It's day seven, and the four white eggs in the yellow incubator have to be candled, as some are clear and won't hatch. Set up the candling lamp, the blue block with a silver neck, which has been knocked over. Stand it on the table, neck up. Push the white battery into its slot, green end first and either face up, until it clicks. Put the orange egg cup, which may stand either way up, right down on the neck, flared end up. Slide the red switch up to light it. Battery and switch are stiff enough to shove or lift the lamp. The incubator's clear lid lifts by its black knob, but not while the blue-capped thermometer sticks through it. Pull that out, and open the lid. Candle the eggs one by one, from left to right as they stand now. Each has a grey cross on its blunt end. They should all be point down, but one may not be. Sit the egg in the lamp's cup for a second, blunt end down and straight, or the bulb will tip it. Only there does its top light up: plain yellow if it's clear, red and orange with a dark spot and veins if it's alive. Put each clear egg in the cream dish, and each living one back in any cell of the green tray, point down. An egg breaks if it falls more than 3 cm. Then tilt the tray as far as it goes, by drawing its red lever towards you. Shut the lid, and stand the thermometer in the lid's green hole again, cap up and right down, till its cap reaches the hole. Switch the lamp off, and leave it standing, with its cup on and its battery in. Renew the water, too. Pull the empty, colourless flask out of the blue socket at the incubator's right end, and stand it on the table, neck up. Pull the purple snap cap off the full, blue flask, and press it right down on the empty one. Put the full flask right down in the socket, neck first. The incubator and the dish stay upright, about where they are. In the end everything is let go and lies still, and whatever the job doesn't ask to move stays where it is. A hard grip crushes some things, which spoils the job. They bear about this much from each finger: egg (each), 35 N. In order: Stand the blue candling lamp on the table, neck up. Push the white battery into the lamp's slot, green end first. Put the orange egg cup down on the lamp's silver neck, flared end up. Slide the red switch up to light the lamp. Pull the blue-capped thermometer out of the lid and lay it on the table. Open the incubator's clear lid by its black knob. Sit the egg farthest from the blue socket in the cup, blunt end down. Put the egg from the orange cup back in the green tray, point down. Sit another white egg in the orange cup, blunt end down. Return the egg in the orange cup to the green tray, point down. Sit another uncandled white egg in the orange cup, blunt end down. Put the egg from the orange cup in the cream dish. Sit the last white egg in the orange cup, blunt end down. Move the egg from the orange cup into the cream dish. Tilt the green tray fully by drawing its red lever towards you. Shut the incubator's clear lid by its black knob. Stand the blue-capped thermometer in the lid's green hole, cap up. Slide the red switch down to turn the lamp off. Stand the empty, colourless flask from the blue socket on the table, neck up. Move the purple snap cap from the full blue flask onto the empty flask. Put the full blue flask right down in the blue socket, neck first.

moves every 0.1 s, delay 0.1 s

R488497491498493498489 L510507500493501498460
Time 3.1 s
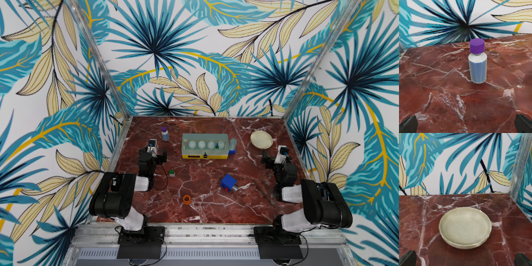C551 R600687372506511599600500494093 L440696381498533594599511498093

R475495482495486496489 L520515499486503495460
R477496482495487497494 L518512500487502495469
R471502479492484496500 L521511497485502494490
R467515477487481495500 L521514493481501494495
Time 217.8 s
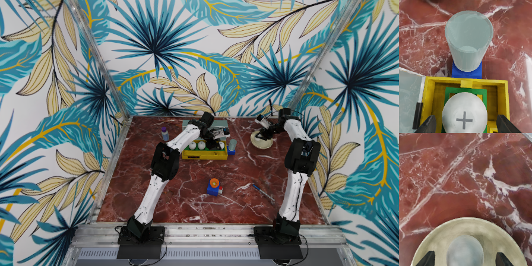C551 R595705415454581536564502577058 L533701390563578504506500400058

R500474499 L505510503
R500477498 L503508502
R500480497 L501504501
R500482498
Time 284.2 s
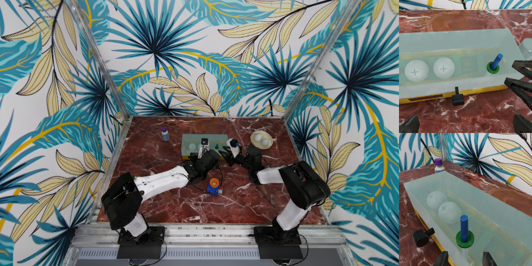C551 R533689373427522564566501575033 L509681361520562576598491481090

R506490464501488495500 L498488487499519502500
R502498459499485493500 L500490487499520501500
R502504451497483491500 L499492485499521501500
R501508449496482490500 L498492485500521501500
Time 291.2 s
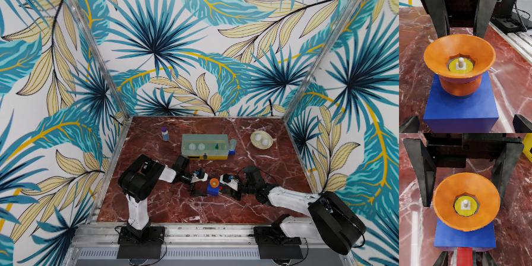C551 R528707329420557520524499597033 L515711330590536476475498403090

R501503499 L511504501503498501500
L511504502503498501500
L511503503503498500500
R501501499 L508502503503499500500
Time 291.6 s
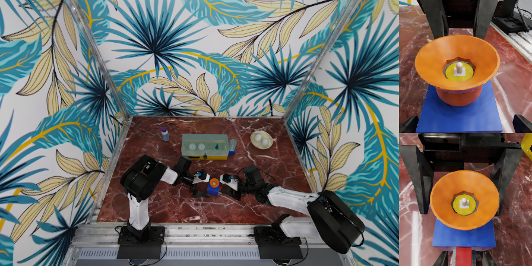C551 R528708329420557520524499597033 L517712329590537476475497403090

R501501499 L506501503503499500500
R501501499 L505500504503499500500
L505500504503499501500
L504500503503499501500
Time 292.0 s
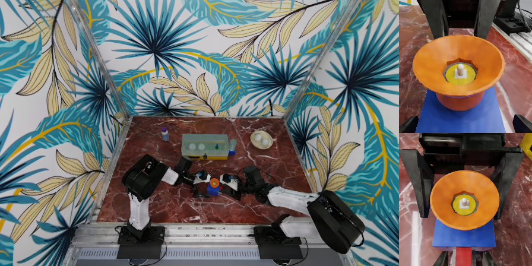C551 R528708329420557520524499597033 L518712329590536476475497403090

L504500503503499501500
R501501499 L504499503503499500500
R501501498 L503499503
R500501498 L502498503
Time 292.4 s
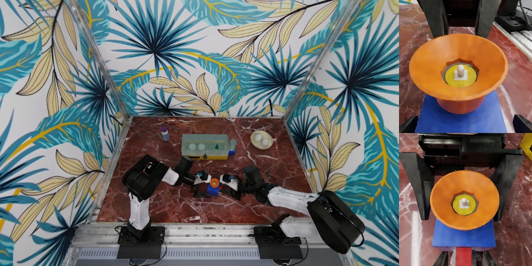C551 R528708329420557520524499597033 L518713329590538477476499403090

R500501498 L501499502
hold
hold
hold
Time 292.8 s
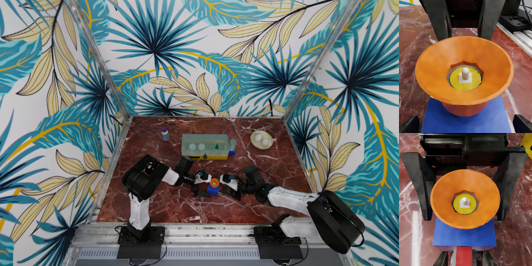C551 R529708329421557520524499597033 L519712330590538478476500403090

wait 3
R500500500500499501492 L500500500500500500492
R500500500500499501492 L500500500500500500492
R500499500500499500484 L500500500500500500484
R499499499500499501484 L500500500500500500484
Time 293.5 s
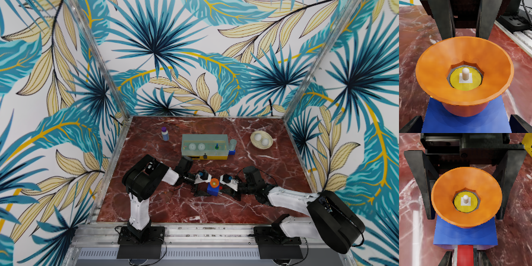C551 R529708328421558520524500597021 L519712330590538478476500403077

R499499500500499501487 L500500500500500500484
R499499501500499501490 L500500500500500500484
R499499500500499501494 L500500500500500500484
R498499499500499501494 L500500500500500500484
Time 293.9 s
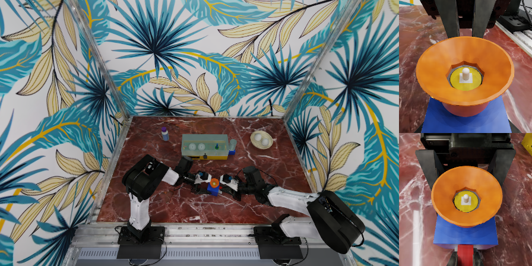C551 R529708328421558520524500597014 L519712330590538478477500403056

R498499500500499501494 L500500499500500500484
R498499500 L500499499500500500492
L500500499500500500492
L500500499500500500492
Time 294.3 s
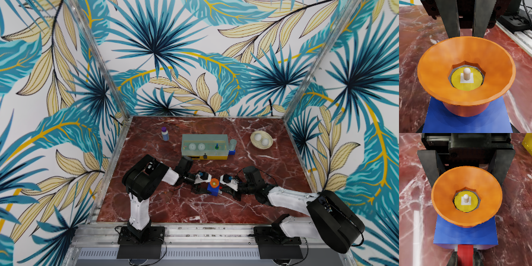C551 R529708328420557519524500597014 L519712330590538478477500403056

hold
hold
hold
hold
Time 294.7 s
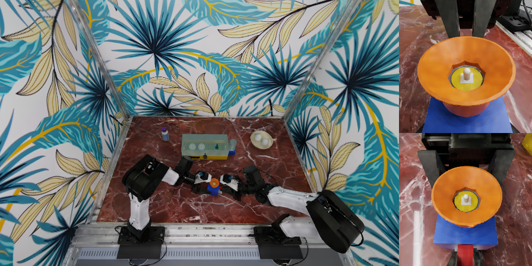C551 R529708328420557519524500597014 L519712330590538478477500403056

R500502501 L500501500
R501505501 L500502500
R501507501
R502509500
R502510500
R502510500
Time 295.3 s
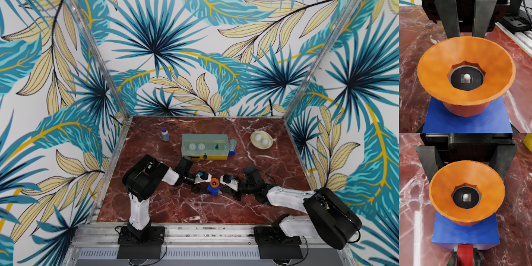C551 R529710328420556519523501597014 L519712330590538479477499403056

R503511500
R504513500
R504516499500501497490
R505519499500502496490
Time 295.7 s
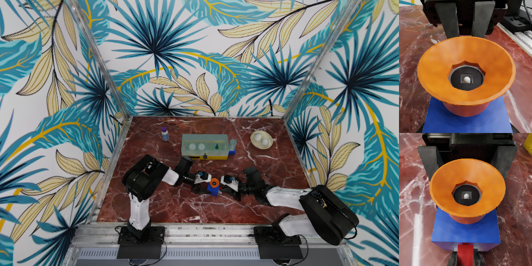C551 R528710329417553518522501598014 L519712330590537479477500403056

R505518499500502495490
R505516499500502494490 L501501499
R505515499499502493490 L501501499
R506515499499502493490 L501501498
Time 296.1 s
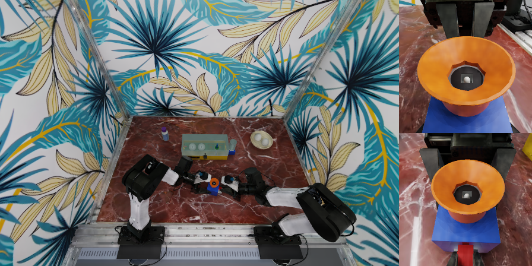C551 R528710329416551519522500598014 L518712330590537479477500403056

R504513498499502493490 L501501498
R504511498499502492490 L501501498
R503509498498502492490 L501500498
R502507498498502492490
R501504498498502492490 L501500498
R500502498498502493490 L501500498
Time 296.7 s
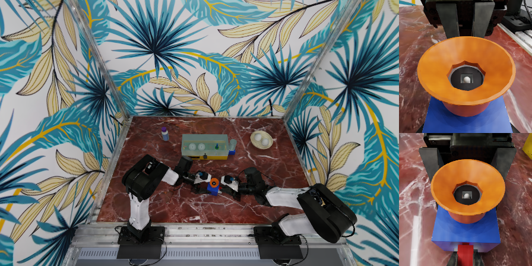C551 R528710329417553519522500598014 L518712330590537479477500403056

R500502498498502494490 L501499498
R500502498499501496490 L501499498
R500502498499501496490 L501500498
R500502498499501497490
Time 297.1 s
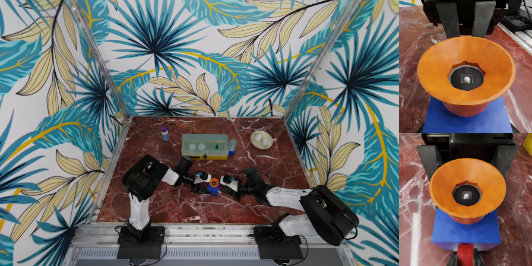C551 R528710329418555519523499597014 L518712330590537479477500403056

R500502498499501497490
R500501499499501497490
R500502499499501497490
R500502499
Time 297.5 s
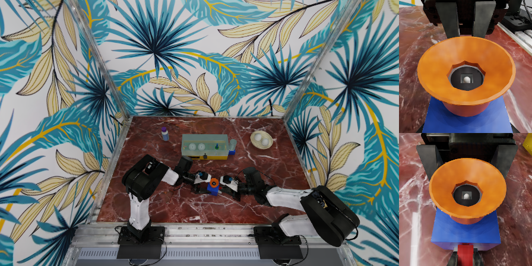C551 R528710329419556520523499597014 L518712330590537479477501403056

hold
hold
hold
R500501499499500499540 L501500499499501501535
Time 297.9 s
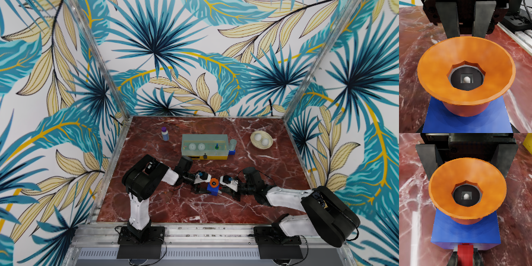C551 R528710329420556520523499597014 L518712330590537479477501403056

R500501499499500499540 L501500499499501501535
R500501500499501499531 L500500500499500501522
R501499504 L499499504
R500498505 L499498505
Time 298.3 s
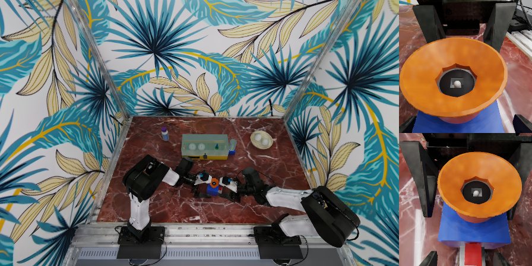C551 R528711327420558517522501598055 L519713328590538477476499403090

R500497505 L499498504
R500498504 L500498503
R501498503 L500499502
R510492501 L500499502
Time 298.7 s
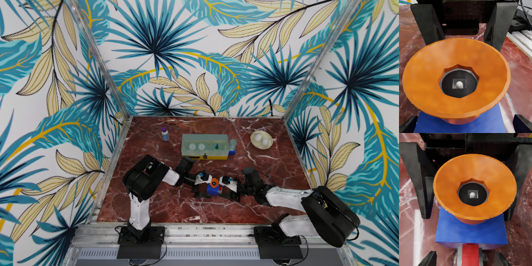C551 R528711328420558518523500597055 L519713329590538477476499403090

R520485500 L500499501
R525475503501500500500 L494497503
R525470503501497499500 L488495504
R519470507499494497500 L485493505
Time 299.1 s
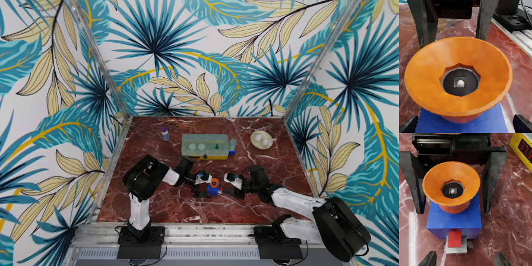C551 R535703332421556525528496596055 L518713329589539478477498403090

R515473509497493496500 L486490503
R512477509496492496500 L489488500501502497500
R511480510495492496500 L489488498501503497500
R511482512495492496500 L489488498500503497500
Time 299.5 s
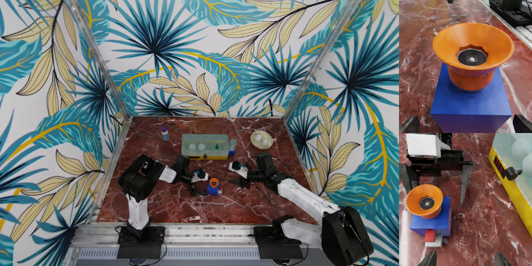C551 R539691341423558526527493596055 L513713332589540480479499402090

R510481514496493496500 L489488498500503497500
R509480516496493496500 L489487498500503497500
R509481518496493496500 L489487496500503496500
R510482519496493497500 L489487496500503496500
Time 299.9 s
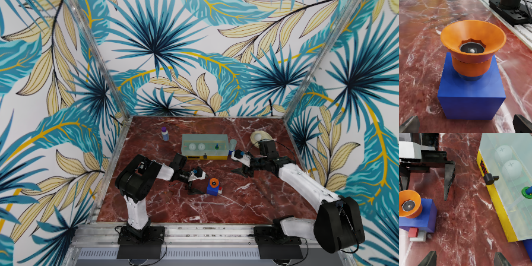C551 R543682351425562524524491597055 L510711333589541480479499402090

R511486520495494497500 L489487496499503496500
R511489521494494496500 L489487497499503497500
R511491522494494496500 L489487497499503497500
R512497525494494496500 L492488496499503496500
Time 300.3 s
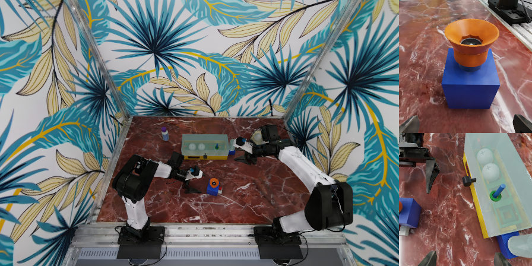C551 R546676363428566522521491597055 L506710334589541480478500402090

R513504526493495496500 L496490494499503496500
R513508526493495496500 L499491493499503496500
R513516526492496495500 L500491494499502496500
R514521525493497495500 L501491495499502496500
